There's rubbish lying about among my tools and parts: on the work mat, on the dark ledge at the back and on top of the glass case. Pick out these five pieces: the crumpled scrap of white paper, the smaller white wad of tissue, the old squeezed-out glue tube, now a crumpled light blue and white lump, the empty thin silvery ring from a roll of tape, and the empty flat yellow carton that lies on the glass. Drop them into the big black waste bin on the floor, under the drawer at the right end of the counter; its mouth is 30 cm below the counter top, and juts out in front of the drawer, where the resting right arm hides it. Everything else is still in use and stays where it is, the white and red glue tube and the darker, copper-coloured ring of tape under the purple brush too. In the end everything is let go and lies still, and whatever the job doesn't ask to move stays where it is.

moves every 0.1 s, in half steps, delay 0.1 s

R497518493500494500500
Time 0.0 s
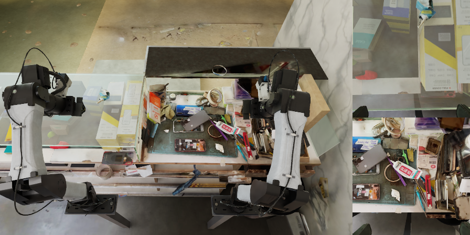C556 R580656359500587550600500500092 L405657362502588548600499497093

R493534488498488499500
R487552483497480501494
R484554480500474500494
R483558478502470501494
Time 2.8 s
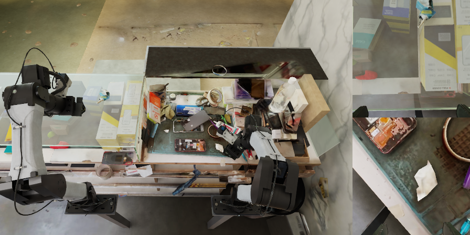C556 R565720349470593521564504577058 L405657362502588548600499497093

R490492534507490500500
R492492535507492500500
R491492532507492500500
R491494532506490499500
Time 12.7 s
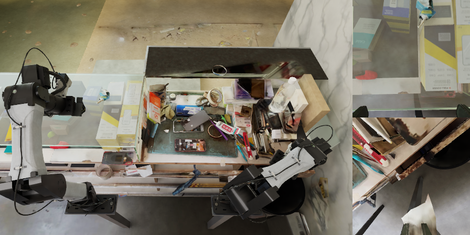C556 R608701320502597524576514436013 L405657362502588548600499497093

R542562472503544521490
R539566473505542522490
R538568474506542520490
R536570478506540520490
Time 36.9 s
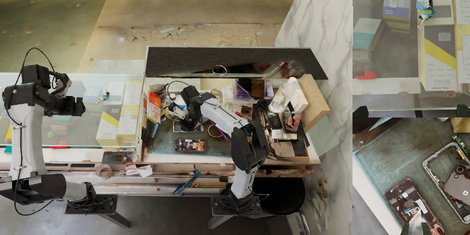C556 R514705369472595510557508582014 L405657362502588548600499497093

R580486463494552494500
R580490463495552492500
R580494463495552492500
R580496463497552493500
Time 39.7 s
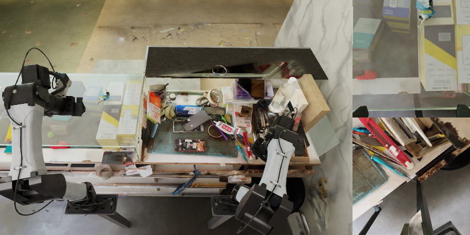C556 R594700332510598518577504436014 L405657362502588548600499497093

R556520464503532507500
R556524467505532508500
R555528469506532509500
R552530467508532510500
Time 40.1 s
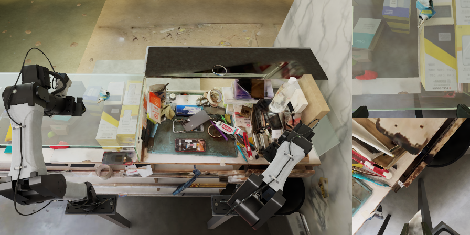C556 R605701326512598518561507421014 L405657362502588548600499497093

R549534467507530512500
R546538468509528513500
R545542470509528513500
R541546469510526514500
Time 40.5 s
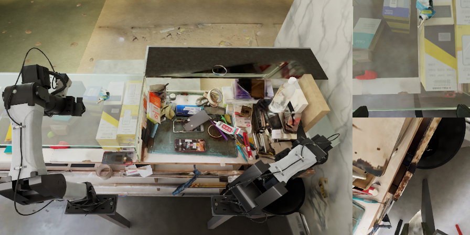C556 R616705321511598519545512411014 L405657362502588548600499497093

R538550470512526515500
R534554469514524516500
R530558472514522516500
R526562474515520517500
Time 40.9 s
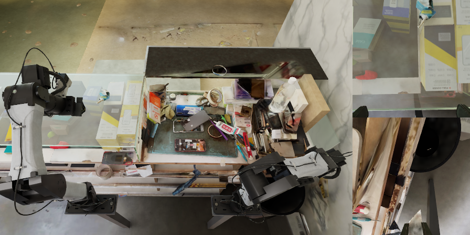C556 R625711316509597522529519406014 L405657362502588548600499497093

R522564476515518517500
R520566480516516515500
R518566483515516514500
R515568488513514513500
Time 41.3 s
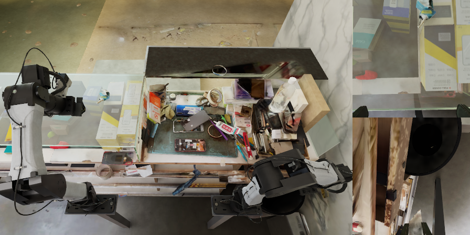C556 R632721312505596527517526405014 L405657362502588548600499497093

R514570490510514514500
R513572491509512513500
R512572493509512513500
R510572495508512510500
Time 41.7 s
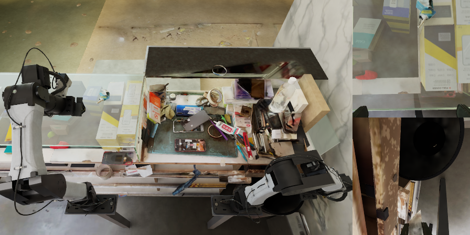C556 R637732310502595530510530405014 L405657362502588548600499497093

R512570496506512509500
R511570498504512509500
R510570499504512509500
R513568501503512507500
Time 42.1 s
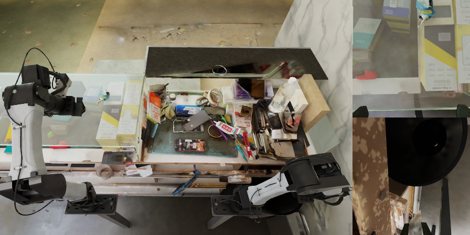C556 R640744310500595531506531405014 L405657362502588548600499497093

R519564503502512504500
R515540502501510503500
R514536504501508503500
R519536503500508500500
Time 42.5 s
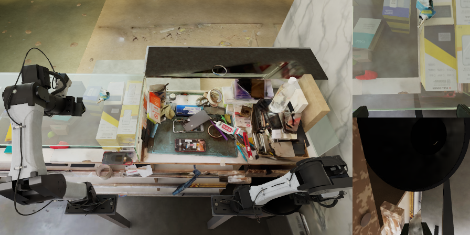C556 R642754310498595531502531405014 L405657362502588548600499497093

R518540505500506500500
R508528503
R508522503
R511520502
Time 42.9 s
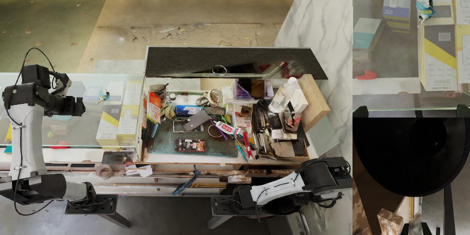C556 R645759311498595531500531405014 L405657362502588548600499497093

R511522502498504499500
R505522503
R506520502
R507520500
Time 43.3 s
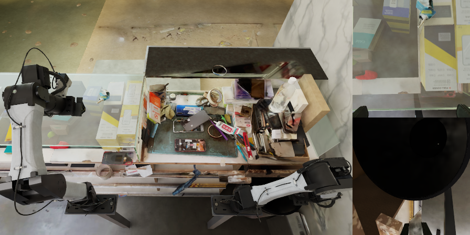C556 R646762311498595531500531405014 L405657362502588548600499497093

R507520500497506501500
R506516499
R503510499497504501523
R504506498498504499523
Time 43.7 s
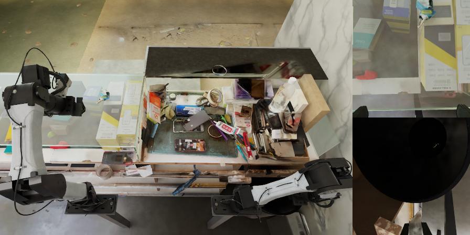C556 R647764312498595531499531405018 L405657362502588548600499497093

R504506498498504499512
R501506498
R499506497
R499506497
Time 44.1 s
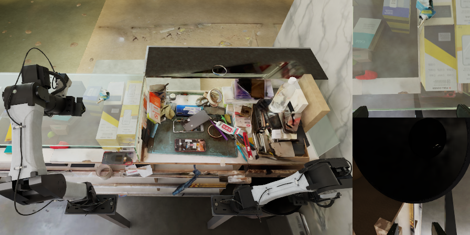C556 R647764312498595531499531405036 L405657362502588548600499497093

R499506497
R499506497
R499506497
R499506497
R499506497
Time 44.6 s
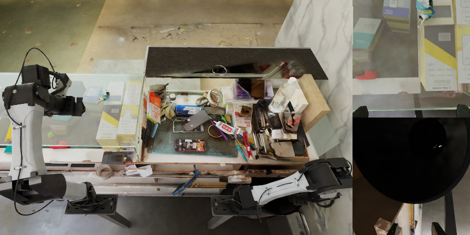C556 R647765312499595531499531405036 L405657362502588548600499497093

R497504498
R497502498
R496502500
R496502500
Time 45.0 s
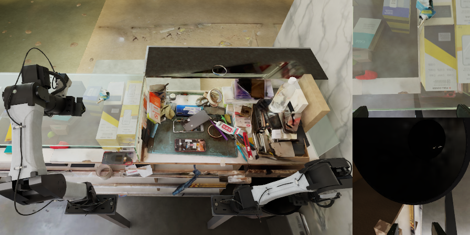C556 R648765311499595530498530405036 L405657362502588548600500497093

R496502500
R496502500
R496502500
R496502500
R492484497
R489466495499498502500
R484432492499496502500
R488398490498494496500
R495368490498492489500
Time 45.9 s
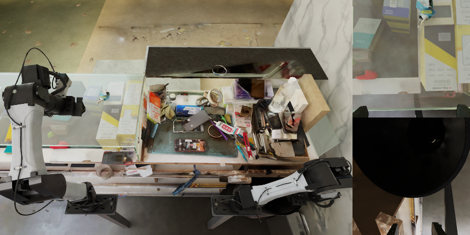C556 R644761311495596529497529404036 L405657362502588548600500497093

R490356489497488486500
R480356494496484483500
R477358502496478481500
R471360515496470476500
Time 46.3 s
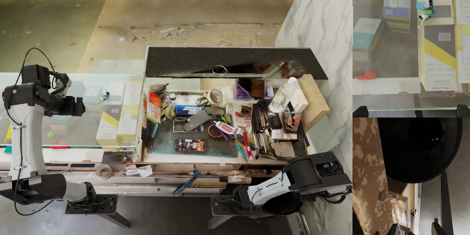C556 R641738310496596527501527404036 L405657362502588548600500497093

R469362526497464472500
R472368537496458465500
R472374544498456463500
R468386551498454463500
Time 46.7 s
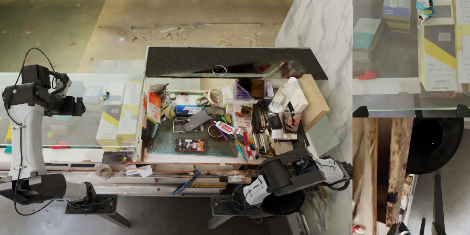C556 R633718315502597525521524405036 L405657362502588548600500497093

R465392556499454464500
R461402561500456467500
R460408562502458468500
R465420558502466471500
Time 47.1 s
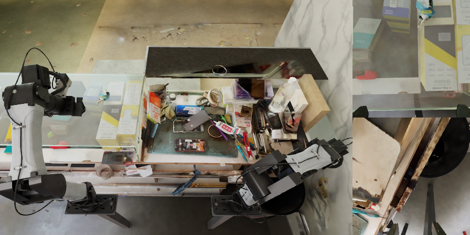C556 R625703325510596526548519414036 L405657362502588548600500497093

R470432552503470476500
R472440548504476479500
R472446548505478482500
R471446550506480483500
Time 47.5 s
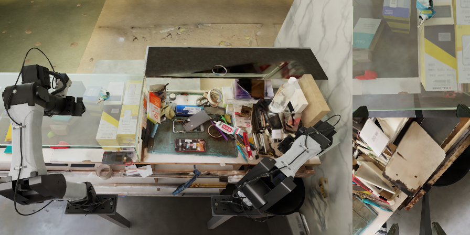C556 R619695336515594530565514426036 L405657362502588548600500497093

R472448548508482484500
R471450550510484485500
R471452553510484485500
R473452557511484486500
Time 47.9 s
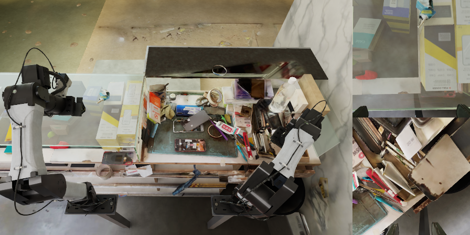C556 R612691345515593534575511435036 L405657362502588548600500497093

R477454562512484484500
R479460563513484487500
R477468562512486489500
R477470562511486490500
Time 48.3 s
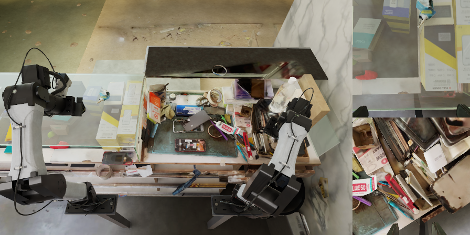C556 R607687355516590540583509445036 L405657362502588548600500497093

R476470563511486490500
R477470566513484491500
R477472566513484491500
R477472566513484491500
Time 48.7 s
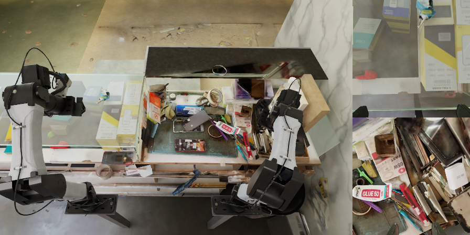C556 R602685366515588546589508455036 L405657362502588548600500497093

R475470565513484491500
R475470565513484491500
R475470565513484491495
R474470567513482491495
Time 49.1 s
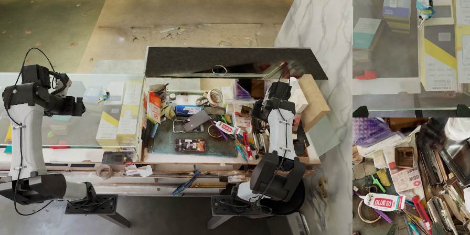C556 R597684377512585551593508465035 L405657362502588548600500497093

R474470567513482491500
R476470568513482491500
R474470567513480491500
R474470567514480490500
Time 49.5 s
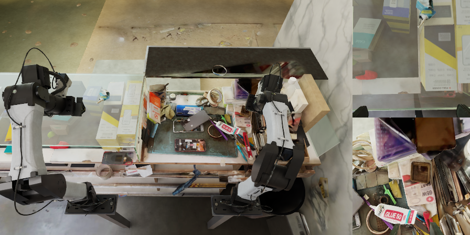C556 R592683388509582556596507473031 L405657362502588548600500497093

R473470568514480490500
R473470568513480491500
R475470569513482491500
R477470570513484491500
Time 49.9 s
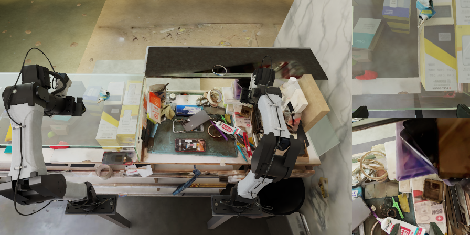C556 R587682400506579561598505483031 L405657362502588548600500497093

R475472572514484492500
R478472571514486492500
R479474570514486492500
R478474571516488494500
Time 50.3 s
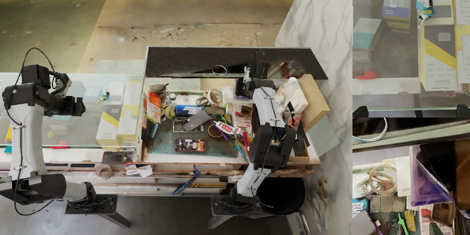C556 R583681411504576565599504490031 L405657362502588548600500497093

R480474573516490494500
R481476571516492494500
R484476573516494494500
R492478547510496495500
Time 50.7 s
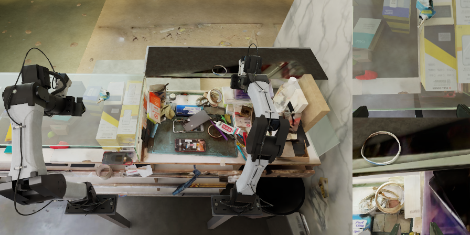C556 R579680423502571570600503495031 L405657362502588548600500497093

R494478543510498495500
R495476544512498496500
R495476549512498496500
R497482531509500496500
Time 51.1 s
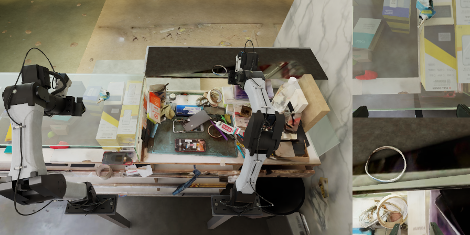C556 R577680431501568573600502496031 L405657362502588548600500497093

R497480527509500496500
R498476525509500496500
R499478528508500498500
R500482526507500497500
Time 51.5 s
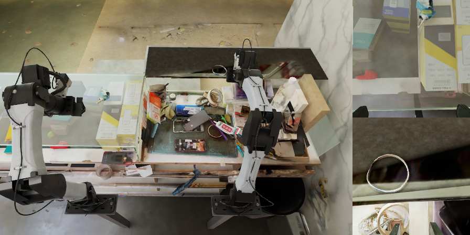C556 R576680435502567575600501497031 L405657362502588548600500497093

R499482523507500497500
R498480522508500498500
R498478522508500498500
R500478519508500498500
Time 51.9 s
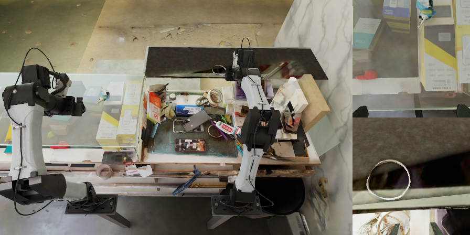C556 R576680438502566575600501497031 L405657362502588548600500497093

R501480513506500499500
R502480508
R502480508
R501482506
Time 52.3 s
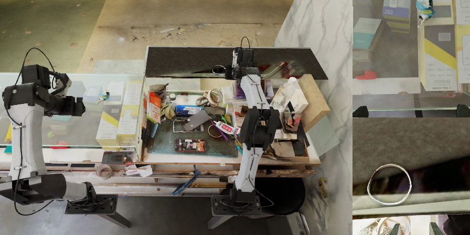C556 R575679440501565576600501497031 L405657362502588548600500497093

R502486504
R501486503
R501486503
R501486503
R501486503
R501486503
R501486503
R502488501
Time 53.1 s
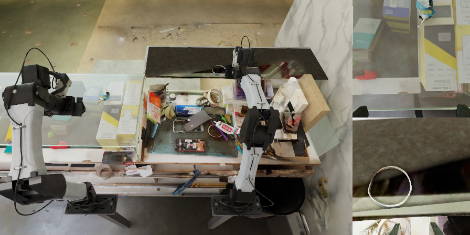C556 R575678440501564577600501497031 L405657362502588548600500497093

R502494501
hold
hold
hold
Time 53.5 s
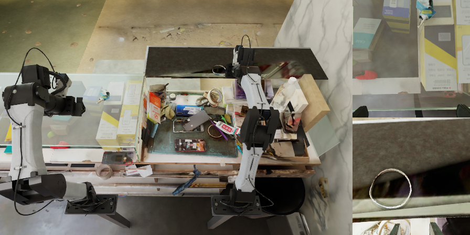C556 R575677440502563577600501497031 L405657362502588548600500497093

hold
R501510513
R499518528
R499530539
R495536544
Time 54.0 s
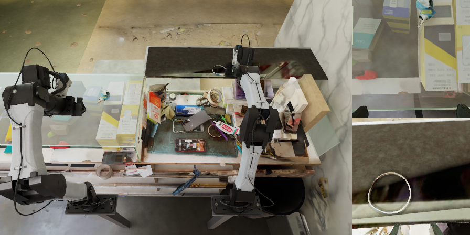C556 R576678443502563578600501497031 L405657362502588548600500497093

R494536546
R495532549
R496528543
R498528537502502501500
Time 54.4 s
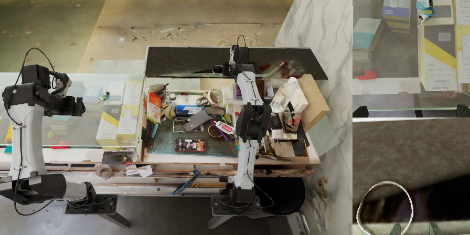C556 R575685452502564577600500497031 L405657362502588548600500497093

R498528525
R499528521
R499528516500502500500
R500526514
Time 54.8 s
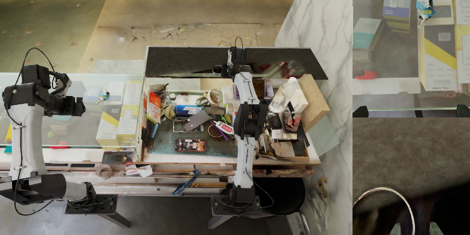C556 R575691455502565576600500497031 L405657362502588548600500497093

R500524512500502500494
R498530506497502501494
R501534503494502501494
R502540501493502500500
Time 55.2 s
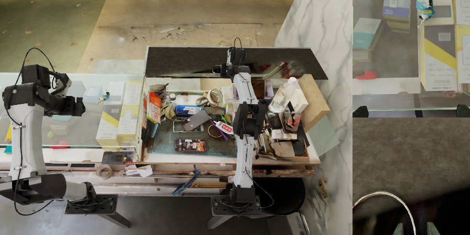C556 R574692457502564577600500497025 L405657362502588548600500497093

R503544502492502502500
R503548499492502502500
R504552498490502501487
R503556495489502502487
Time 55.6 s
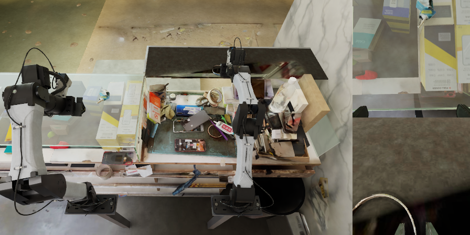C556 R574692458502563578600500497019 L405657362502588548600500497093

R503550495490502501484
R505546496490502501490
R506538494492502502500
R505530496493502500500
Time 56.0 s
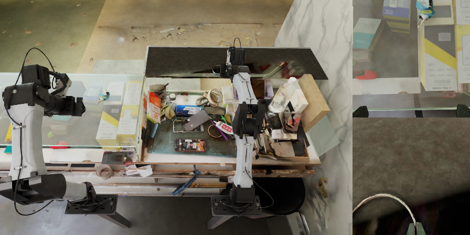C556 R574692458502563578600500497004 L405657362502588548600500497093

R505512496497502501500
R505492496502502501497
R506468509512502500497
R506442520521502501497
R506416528531500500497
R507398530536500499497
R505430518523500501497
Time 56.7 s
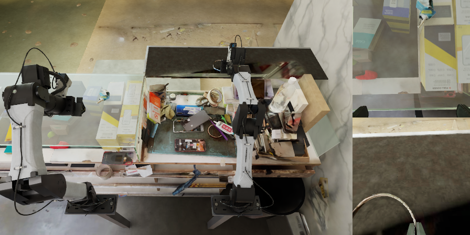C556 R574684461503554584600500497003 L405657362502588548600500497093

R506454506513500501497
R504472500507500500497
R504478500506500502497
R504478500506500502497
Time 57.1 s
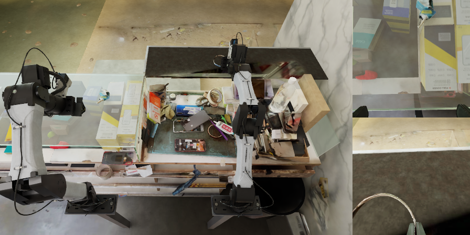C556 R574680463503550587600500497003 L405657362502588548600500497093

R504478500506500502498
R504478500506500502498
R504478500506500502498
R503482499
R501484498
R499486497
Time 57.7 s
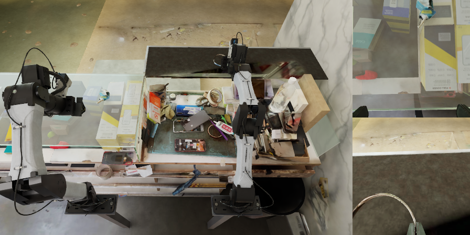C556 R574679463503549587600500497003 L405657362502588548600500497093

R499486497
R499486497
R499486497
R499486497
R501486498
R499486497
R501486498
R501486498
R501486498
R501472484
R499456471
R500434443502502501498
R503410424
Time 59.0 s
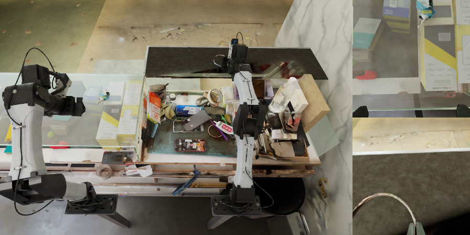C556 R574678461503549587600500497003 L405657362502588548600500497093

R508408413501506503498
R511422412500508504498
R519460410494510506498
R527492408488514507498
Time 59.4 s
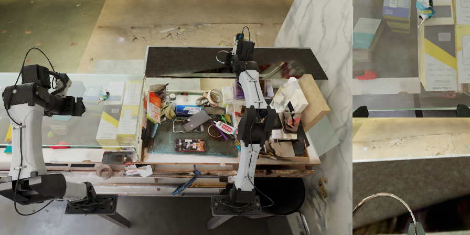C556 R574663449503547588600502496003 L405657362502588548600500497093

R536514409483518508498
R544518409482522510498
R545518407484524511498
R545518407484524511498
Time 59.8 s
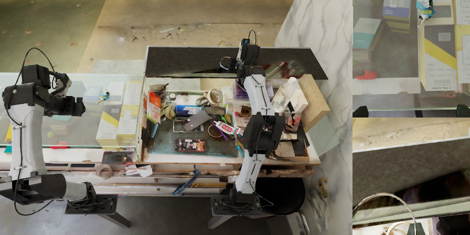C556 R577663435506554584599506489003 L405657362502588548600500497093

R546522406484524511498
R545524407485526512498
R545528407484526511498
R543528406483526513498
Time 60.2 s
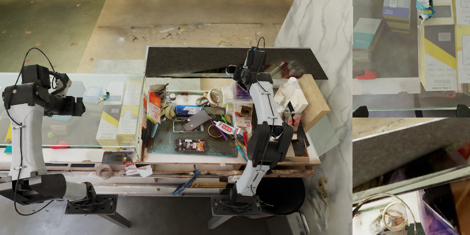C556 R582664421511560579597511478003 L405657362502588548600500497093

R543528406483526513498
R543528406484526511498
R542530408484526511498
R540532407484524511498
